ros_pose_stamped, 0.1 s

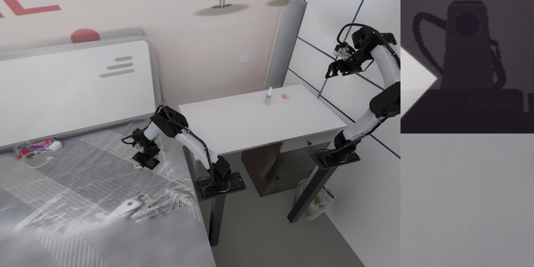R 269 -356 500, 49 -2 -87, -2 -100 1, 92. L 369 631 29, 18 17 -97, 69 -73 0, 92. Camera -480 538 1061, 68 -18 -71, -26 -97 0
right_pose: {position: {x: 0.2686, y: -0.3559, z: 0.4998}, orientation: {x: 0.968, y: -0.011, z: 0.252, w: 0.007}}
right_gripper: {position: 0.0918}
left_pose: {position: {x: 0.3686, y: 0.6313, z: 0.0292}, orientation: {x: -0.922, y: -0.368, z: -0.116, w: 0.045}}
left_gripper: {position: 0.0918}

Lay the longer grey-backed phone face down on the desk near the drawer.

right_pose: {position: {x: 0.2686, y: -0.3559, z: 0.4999}, orientation: {x: 0.968, y: -0.011, z: 0.252, w: 0.007}}
left_pose: {position: {x: 0.3672, y: 0.6306, z: 0.0265}, orientation: {x: -0.923, y: -0.364, z: -0.117, w: 0.044}}
